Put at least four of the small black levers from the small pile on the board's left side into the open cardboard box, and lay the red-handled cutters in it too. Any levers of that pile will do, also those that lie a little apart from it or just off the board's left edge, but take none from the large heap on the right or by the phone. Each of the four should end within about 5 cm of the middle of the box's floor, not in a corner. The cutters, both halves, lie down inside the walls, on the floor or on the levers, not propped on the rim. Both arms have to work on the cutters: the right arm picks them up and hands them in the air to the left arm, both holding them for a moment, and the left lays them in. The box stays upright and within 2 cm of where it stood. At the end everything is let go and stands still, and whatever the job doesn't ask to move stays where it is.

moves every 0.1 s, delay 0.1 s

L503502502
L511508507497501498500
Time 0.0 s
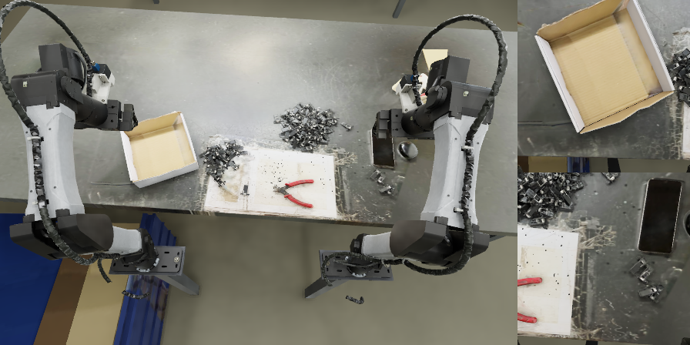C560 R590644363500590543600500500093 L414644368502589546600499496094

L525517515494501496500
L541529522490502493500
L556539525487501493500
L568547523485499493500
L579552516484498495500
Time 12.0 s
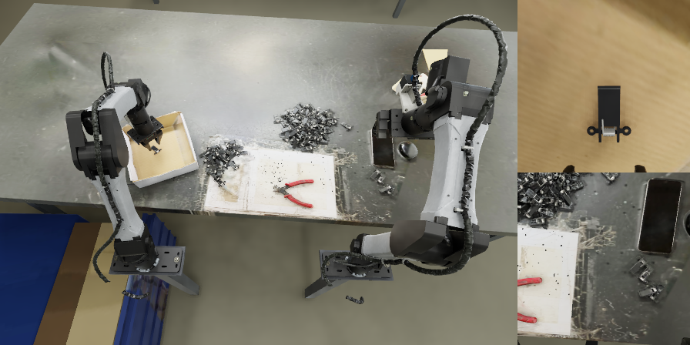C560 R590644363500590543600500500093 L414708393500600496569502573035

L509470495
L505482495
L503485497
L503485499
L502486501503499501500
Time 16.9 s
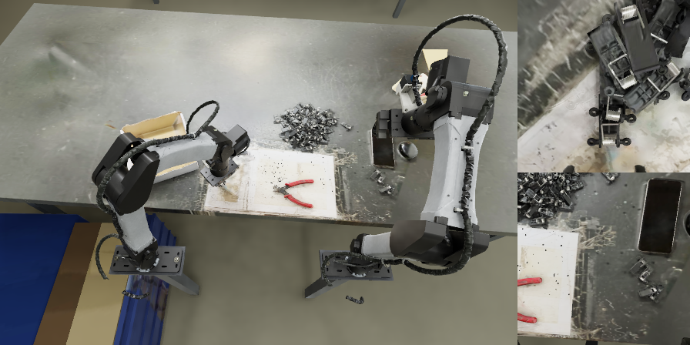C560 R590644363500590543600500500093 L473711361491599511573499568035

L499519502500502504500
L499519501500502504500
L499519501500502504500
L498519500499502504500
L498517500499502504500
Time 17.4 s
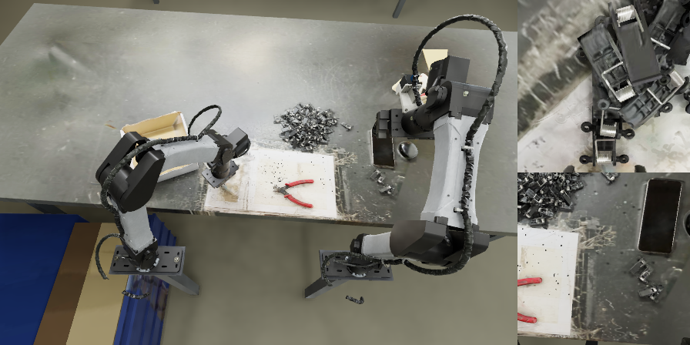C560 R590644363500590543600500500093 L473715362491599512573499568035

L498515501499502503500
L498512500499502503500
L498511500499502504500
L499510499499502504500
L498510499499502504500
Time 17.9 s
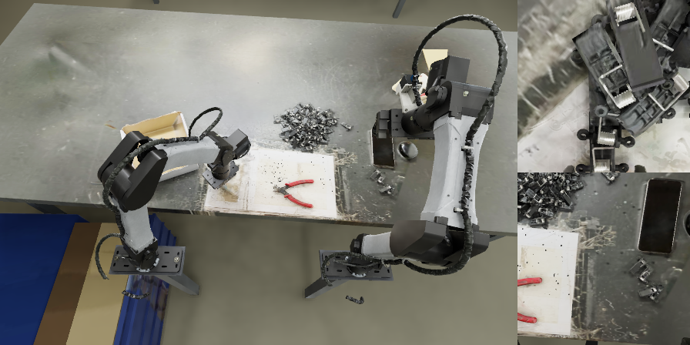C560 R590644363500590543600500500093 L473716362491599512573498568035

L498509499499502504500
L498508499499502503500
L498504500
hold
hold
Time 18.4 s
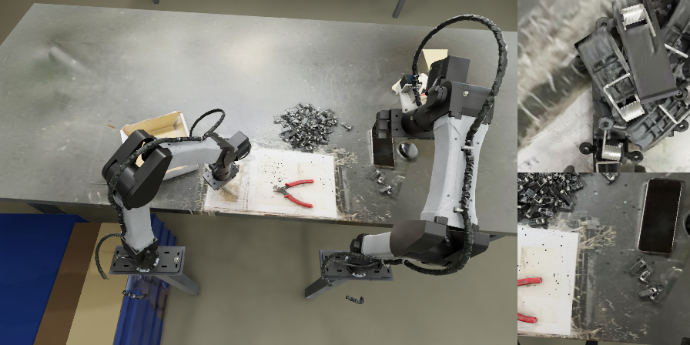C560 R590644363500590543600500500093 L473718362488599511574501568035

hold
L500501499500500500471
L500501499500500500471
L500500499500500500487
L500500499499500500493
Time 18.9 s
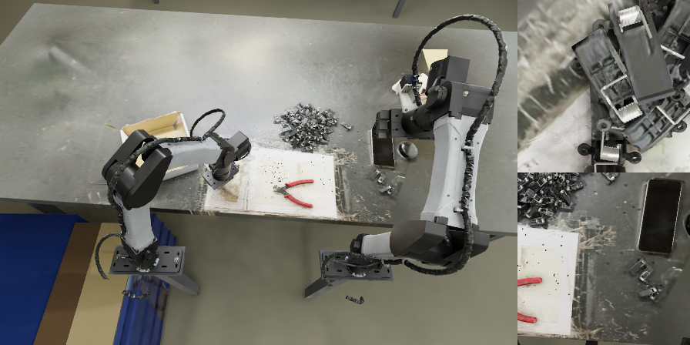C560 R590644363500590543600500500093 L473718362488599512574501567014

L500500499499500500493
L500500499499500500493
L503500495
L507500492
L510500488
L510499486
L507489489
L504479492499497500490
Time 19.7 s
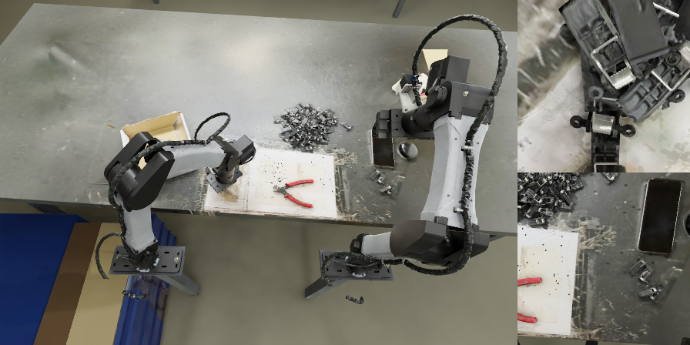C560 R590644363500590543600500500093 L476718359488599512576501565014

L500469497495496496490
L499461502493497491490
L499460503491497487490
L496463503489498486490
L499474500491500490490
